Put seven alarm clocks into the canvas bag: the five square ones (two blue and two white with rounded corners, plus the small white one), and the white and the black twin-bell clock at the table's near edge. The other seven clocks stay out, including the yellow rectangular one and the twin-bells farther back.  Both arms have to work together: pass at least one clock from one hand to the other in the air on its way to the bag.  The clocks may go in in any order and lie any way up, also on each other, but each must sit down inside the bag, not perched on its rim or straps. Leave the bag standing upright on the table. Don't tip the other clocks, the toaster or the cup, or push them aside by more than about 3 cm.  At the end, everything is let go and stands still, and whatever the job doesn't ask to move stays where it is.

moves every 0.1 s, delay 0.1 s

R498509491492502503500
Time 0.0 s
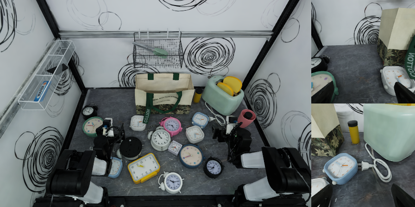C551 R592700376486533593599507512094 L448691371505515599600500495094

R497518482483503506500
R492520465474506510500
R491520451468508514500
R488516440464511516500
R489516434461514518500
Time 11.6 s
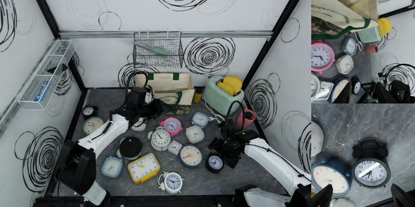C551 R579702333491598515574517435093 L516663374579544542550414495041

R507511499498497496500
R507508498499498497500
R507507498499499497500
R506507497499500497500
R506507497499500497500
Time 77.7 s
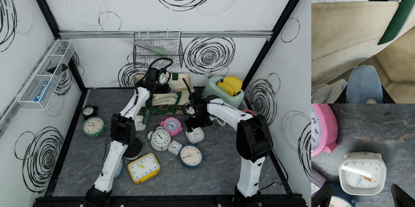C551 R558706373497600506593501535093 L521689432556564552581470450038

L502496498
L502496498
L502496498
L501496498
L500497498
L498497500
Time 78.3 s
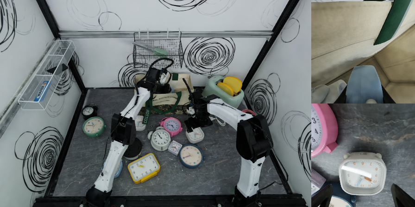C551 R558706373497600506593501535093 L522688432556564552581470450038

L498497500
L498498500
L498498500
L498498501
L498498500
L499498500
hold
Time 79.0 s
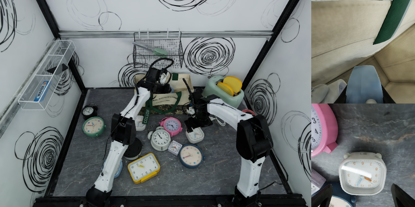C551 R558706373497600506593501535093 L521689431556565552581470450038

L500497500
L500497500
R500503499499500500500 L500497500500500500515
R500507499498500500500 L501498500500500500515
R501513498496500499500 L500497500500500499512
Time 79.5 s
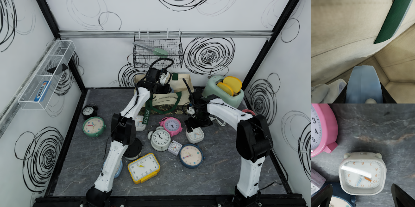C551 R558707373497600506593501535093 L521688431556565552581470450051

R501519496494500498500
R500524496494500498500
R499524498495500498500
R497521498
R496518498501499500500
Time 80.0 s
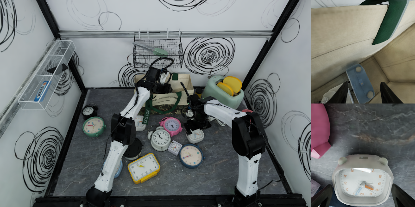C551 R558714372500600500593500536093 L521688431556565552581470450052

R499515495500500501500
R503514492498501500500
R503508494
R502505496
R502505495
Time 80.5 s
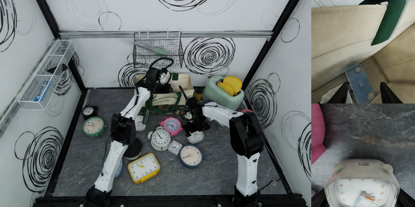C551 R558717372500600501593500537093 L522688431557564552581469450052

R502505495
R502504495
R501503497
R501502498
hold
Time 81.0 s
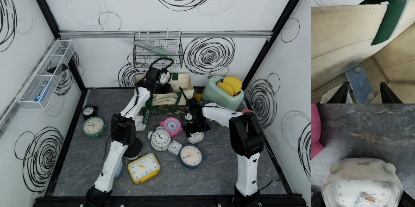C551 R558719370501600499593500536093 L522688431557564552581469450052

hold
hold
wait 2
R499500500500500501482 L502494499497498496500
R500500500500500501482 L503486498495496491500
R500500500500500500485 L503481499492494486500
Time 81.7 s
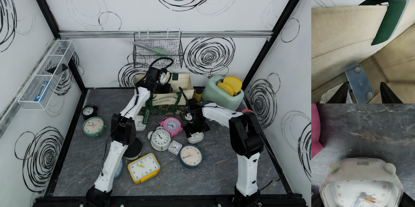C551 R558719370501600499593500536090 L522687431557564551581466452052

R500500500500500500485 L503478501492492483500
R500496499499500500485 L502475503491491480500
R500492499 L500472504491490479500
R501483494497500500490 L500471505493491479500
R501474489495500500490 L500471505494493479500
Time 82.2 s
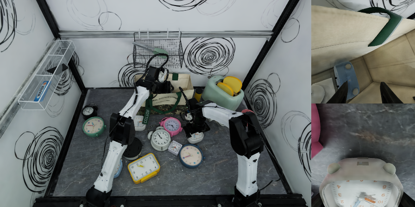C551 R558719370501600498593500536090 L523683429564560548576444467052

R498453487494505501490 L502471504496495479500
R494433488496510503490 L503471504497497479500
R479415495499530509490 L503471502495498478500
R467405497500547514490 L503471500494499477500
R456413499497561518490 L502466498489499475500
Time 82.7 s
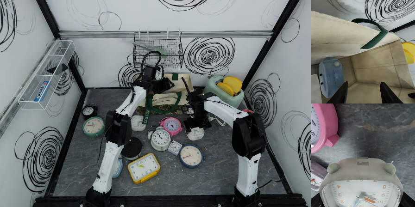C551 R554699370493600495599508515090 L524676428575548546562424479052

R448425498493568521490 L501461495486500474500
R447440498489567523490 L500473494477499475500
R447447501487565523490 L498487492469499478500
R455454505488554521490 L496477491469499479500
R461458507490545519490 L494463491472498480500
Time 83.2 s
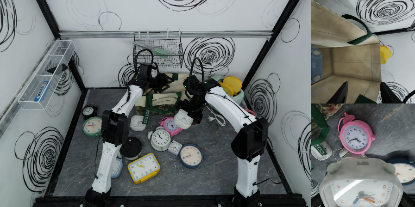C551 R534677372466594504576530443090 L524666424586536537538407503052

R473472505492530514490 L494470491473498482500
R481482505495520510490 L493476493475497484500
R490489504498511505490 L491478492478496487500
R495491505502505502490 L491478489481495489500
R499490505504502501490 L490481488484493491500
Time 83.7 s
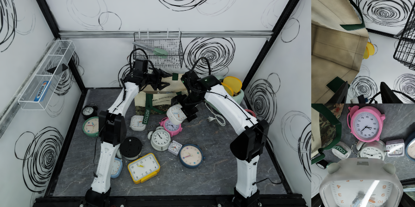C551 R529671372459591506555530422090 L522657420590531531520408534052

R501490505505501500490 L490485489487492493500
R501490505505501500490 L490486488490491495500
R501490505505501500490 L492488487493491497500
R501490505505501500490 L491489485497490499500
R501490505505501500490 L492487484502490500500
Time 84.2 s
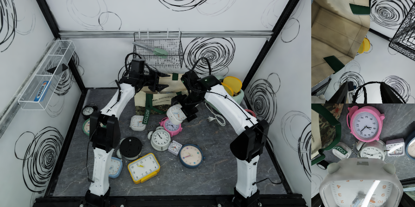C551 R529671372459591506555530422090 L519652412589531533512413548052

R501490505505500500490 L486487480509486503500
R500490504505500500490 L484486476515484505500
R500490504505500500490 L480489464522481507513
R500491503504500501490 L476489459529478509513
R500493501 L476495455534477512507
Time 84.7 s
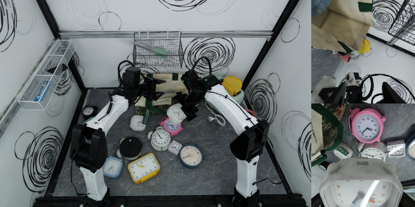C551 R529670373459591509554532422090 L511650392579532552510409541064

R500494499 L478496458538477515500
R500495499 L484498464540477516500
R500497499 L487501467540475517500
L497513472537477518500
L504523474534478519500
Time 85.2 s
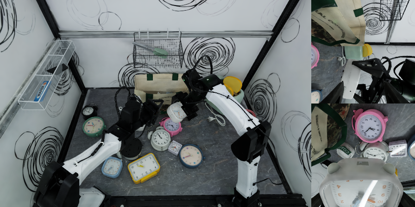C551 R529669373458590510554534423090 L509655367563519575524403505064

L512518490526483514500
L516509503520488510500
L514503518513492506500
L511510521506495505500
L507507517503497504500
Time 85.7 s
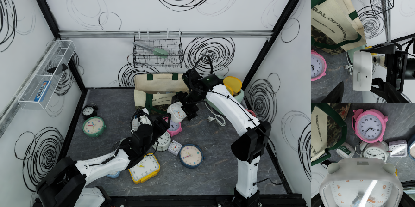C551 R529669373458590510554534423090 L516664363555512583538408489064

L505501513502497502500
L504497510503498501500
L504499509503498501500
L504500509502498502500
L503501509502498502500
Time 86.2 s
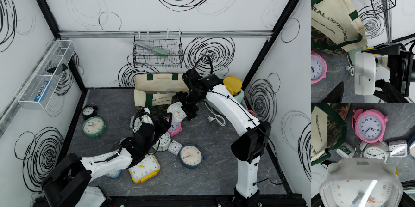C551 R529669373458590510554534423090 L517664364554512583538408488064

L502502507501498502500
L501502505
L500501503
hold
hold
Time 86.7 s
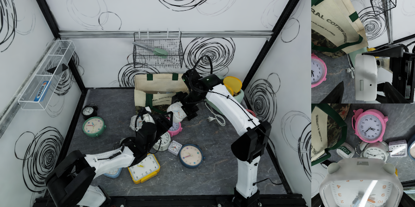C551 R529669373458590510554534423090 L517664365553512584540409488064

hold
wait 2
L503500504
L506500509
L509501513
L509503515500501501500
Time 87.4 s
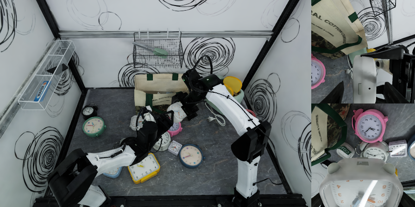C551 R529669373458590510554534423090 L519664368552512584540409488064

L509503515
L509502515
L509501513
L509500511500501501500
L506501506
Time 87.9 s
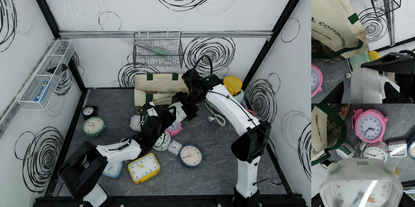C551 R529669373458590510554534423090 L522665374551512585541409488064

L503501502
L501504500
L501504499
L501504499
L501504499
L501504499
L500504499
L500504500
L500503500
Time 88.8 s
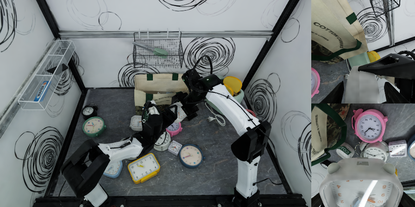C551 R529669373458590510554534423090 L523664375552512585541410488064

L500503500
hold
L500501500500500500461
L500500500500500500461
L500500500500500500479
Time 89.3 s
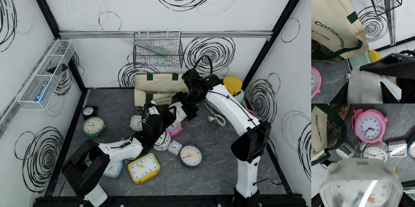C551 R529669373458590510554534423090 L523665375552513584541410488038

L500500500500500499487
L500500500500500499487
L500500500500500500487
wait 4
R502500498498500499514 L500499500
R505500496497500499500 L500498499500500499490
R509488491496499500500 L500498500
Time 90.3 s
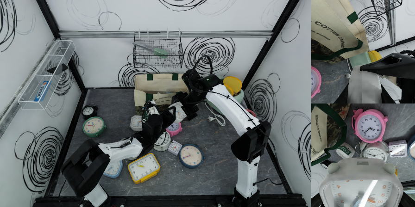C551 R529669373458590510554533423093 L523665375552513584542410488038

R513475487497498501500 L500496500
R524466484499497501500 L500491499501501497490
R537465482500497501500 L500486497501501496490
R550471484504496501475 L500488500495504494490
R556471485511493501475 L499489504490506492490
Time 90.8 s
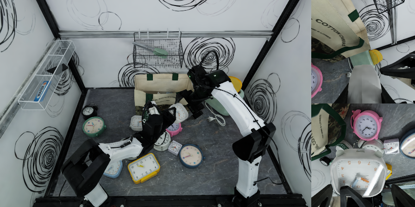C551 R538661371458590509556534425082 L523667375553516583542410490038

R544484484518482496486 L490480519481507486490
R529498488524471491500 L484471531475508481490
R504520491530453484500 L478463541474506479490
R488536494535440478500 L477465542473505480490
R469555492536429475500 L482478538475505485490
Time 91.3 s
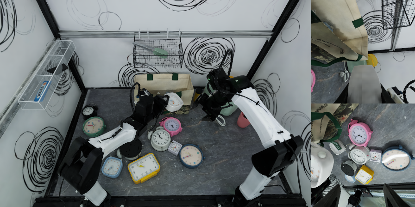C551 R549662364461591515578541452068 L515657389558522578526404508038

R457565493535423474500 L485488534477505488490
R452570492531421475500 L490493525483503492490
R450571493528420475500 L493492518489502494490
R461568495518427476500 L499492507494501496490
R473566495510435476500 L501491502498501497490
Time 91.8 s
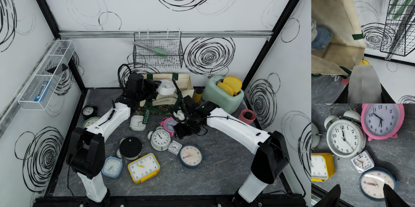C551 R530694351479597511579511560068 L507652405562531572515405528038

R489544500504459483500 L502493499
R499524503502479490500 L501494500
R502505505502492496500 L501493500
R501498505502497499500 L501493500
R501498504 L501493501
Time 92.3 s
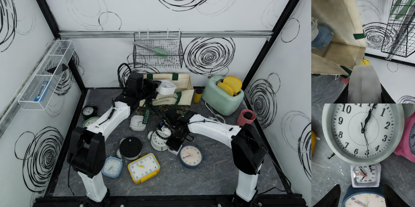C551 R527707350490599507555500584068 L507652404563532571515405529038

R500498504 L501493501
R500498503 L501493501
R501498503 L501493501
R500498503 L501493501
R500498503 L501494501
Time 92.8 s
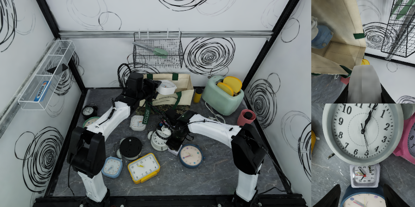C551 R527706350489599508554499584068 L507652404563532571514405530038

R501499502 L500494501
R502501500 L500495500
R503503499 L500497500
R503502499 L500497500
R502501499 L500498500
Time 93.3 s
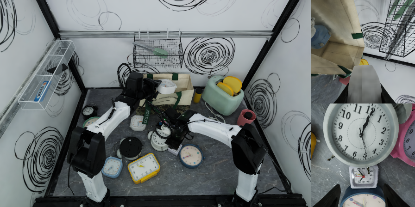C551 R526706351489599508554499584068 L508651405563530572513405528038

L500498499
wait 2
R504505502 L507507504494505498490
R507509504499499501500 L513516509487511495490
R507508503 L516521518483515493490
R505507500 L515530521481516494490
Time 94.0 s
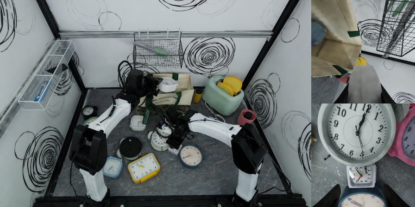C551 R529707352490599508555499583068 L510650409569529566510405531038

R498504497 L513532518483515496490
R495502496500498500500 L512529514487514498490
R495502496 L511524510491513500490
R496502497 L509521510495512502490
R496502497 L507521509498511505490
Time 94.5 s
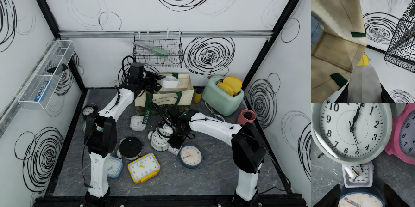C551 R529707353490599508555499584068 L514656419579532552511408539038

R496502497 L505523509499510506490
R496502497 L504525507501509508490
R497501498 L503526507503509509490
L502527506505509511490
L501527506507509511490
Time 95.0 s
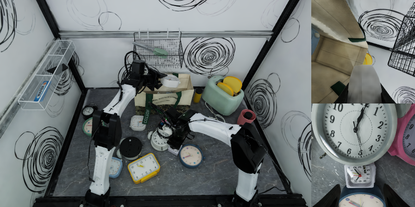C551 R528707352490599507554499584068 L516659425582533547521407530038

L500529507509508514490
L499531508511507516490
L499538505512507518490
L499545502513507520490
L500547498513508522490
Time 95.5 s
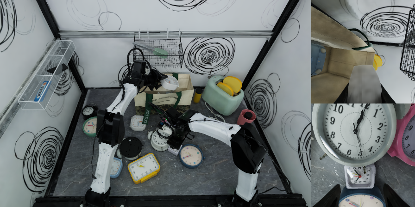C551 R528707352490599508554499584068 L516665428580538547537408512038

L501551496512508524490
L498549496511508525490
L497546495510508526490
L496545494509508527490
L494542494508508527490
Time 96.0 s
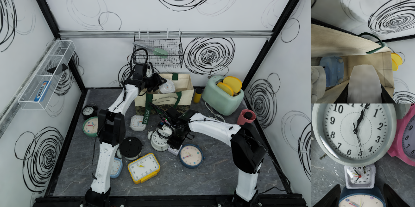C551 R528707352490599508554499584068 L514674429573549549559420492038

L493539495508509527490
L493537495508509527490
L494534495507508526490
L495531496506507525490
L505524498503502518490
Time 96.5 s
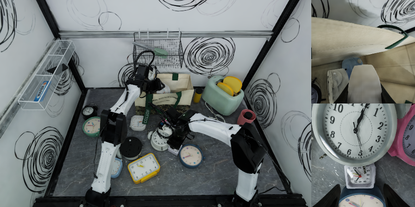C551 R528707352490599508554499584068 L511682429561561550577440479038

L513519500500496512490
L521515498498493508490
L524513497498492506490
L523512497498493505490
L526512496499495504490
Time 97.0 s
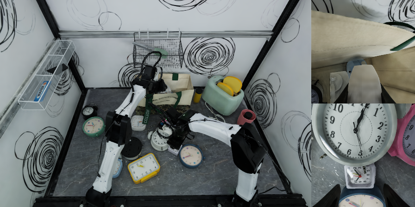C551 R528707352490599508554499584068 L515683431552566554583446485038

L532511494501501504490
L536510492503507503490
L529509497509514504490
L523507501514521506490
L517507501514520507490
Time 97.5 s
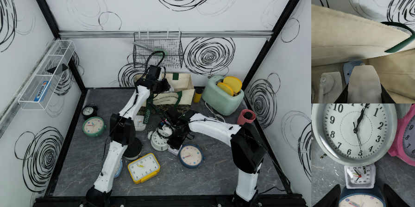C551 R528707352490599508554499584068 L520683431554564554582445484038

L511506501513518508490
L508506502511513508490
L508505502511510508490
L508505502510508507490
L508505502510507507490
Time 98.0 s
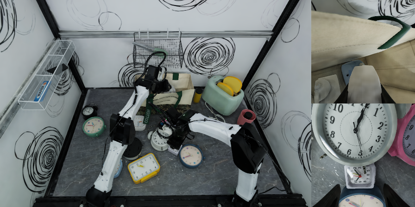C551 R528707352490599508554499584068 L521683431559562551580446474038

L508505501509507507490
L507506501508506508490
L507505501508505508490
L507505501508505508490
L507505501508505507490
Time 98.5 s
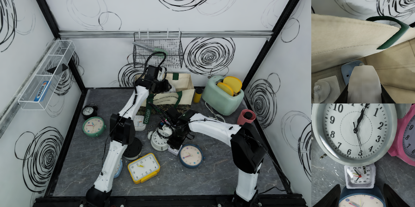C551 R528707352490599508554499584068 L521683431560562551579446472038

L507505501508505507490
R501504499499500499500 L507505501508505507515
R501508499 L507505501508505507515
R502515498497500497500 L508504500507505506512
R503520497496500496500 L505499498502503501500
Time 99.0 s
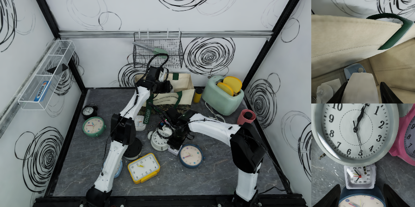C551 R529709351491599506554499584068 L523685431557563553582456465052

R502524497495500496500 L499497499
R501525496495500496500 L496496500497499496500
R497520498497500499500 L496496500497499496500
R493515499500500502500 L496496500497499496500
R493508500502500503500 L498496499497499497500
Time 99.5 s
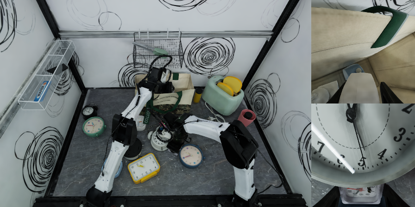C551 R530719350496600501554501584068 L524686431557562553582456463052

R494503501502500503500 L498497499498499497500
R495499502 L497497499498498498500
R497497503 L496498500
R498497502 L495498498498498500500
R498497501 L495498497
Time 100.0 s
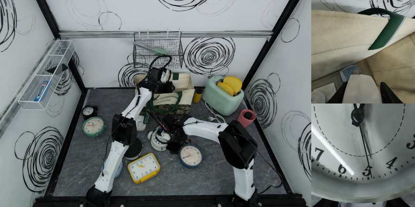C551 R529720350495600502553501585068 L525685432560561553580454463052

R498498501 L496498497
R499498501 L497497497
R499498501 L499498497
R499498501 L499500498
R500498500
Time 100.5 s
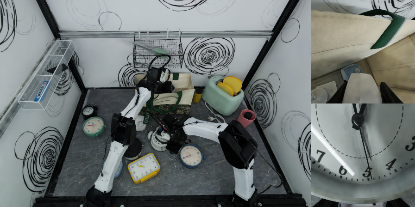C551 R528720350495600502553501585068 L524685431559561553581453464052

R500498500
R500498500
R500498500
R500498501 L501498500
hold
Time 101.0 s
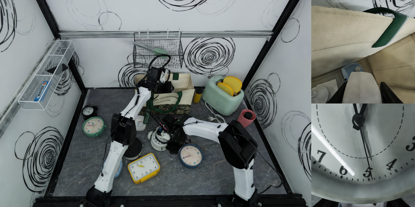C551 R528720350494600502553501585068 L524685431558562552581454465052

hold
R499498500
hold
hold
R500498501
R500498501
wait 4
